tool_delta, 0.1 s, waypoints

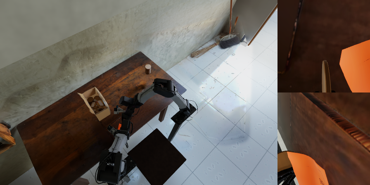R -120 1135 439, -42 59 -69, 28 81 51, 0. L -140 1133 334, -26 94 21, 60 -2 80, 13. Camera 1147, 0 84 54, 100 0 0

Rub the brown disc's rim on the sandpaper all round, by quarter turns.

R495512503495499503500 L509498495502491504499
